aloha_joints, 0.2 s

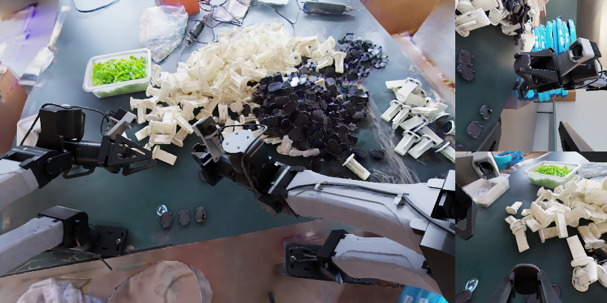R joints 56 77 31 22 -2 8, 212 24 140, 48 78 -41, 81 -57 -15, 27. L joints -7 52 24 -16 74 -35, 169 132 174, 9 -97 -21, -17 -22 96, 62. Camera -50 -91 632, 48 8 -87, 9 -99 -4
[-0.121, 0.910, 0.421, -0.287, 1.284, -0.617, 0.67, 0.979, 1.342, 0.548, 0.385, -0.034, 0.132, 0.29]

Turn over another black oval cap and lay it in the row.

[-0.110, 0.706, 0.496, -0.847, 1.204, -0.276, 0.68, 1.033, 1.282, 0.618, 0.100, 0.078, 0.260, 0.18]
